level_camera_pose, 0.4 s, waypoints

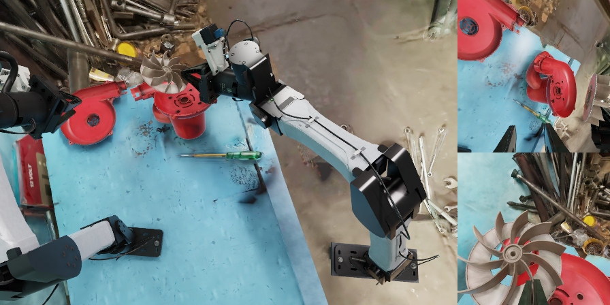R -124 655 345, -88 30 36, 47 52 71, 4. L -343 596 250, 28 87 41, 62 -49 61, 27. Camera 881, -4 97 24, 100 4 0
R469664336412530536547552571004 L414649312528587541562451561027

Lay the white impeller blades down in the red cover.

R467650332414502550539567563000 L422637312538577551540437566026
